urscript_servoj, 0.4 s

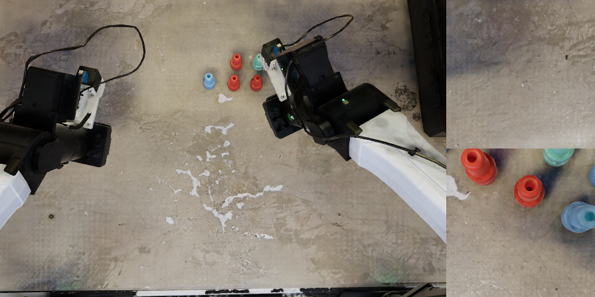R joints 28 103 75 -37 0 3, 373 -103 90, 35 18 -92, 43 -90 -2, 28. L joints -14 87 61 -47 0 0, 319 230 99, 29 -7 -95, -24 -97 0, 37. Camera 155 11 752, 21 -1 -98, -2 -100 1
servoj([0.4864, 1.7974, 1.3071, -0.6475, -0.0008, 0.0490]) # right
rq_move(180) # right
servoj([-0.2417, 1.5229, 1.0728, -0.8144, -0.0046, -0.0014]) # left
rq_move(155) # left

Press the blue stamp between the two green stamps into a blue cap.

servoj([0.3689, 1.6103, 1.1771, -0.7639, -0.0023, 0.0513]) # right
rq_move(178) # right
rq_move(153) # left
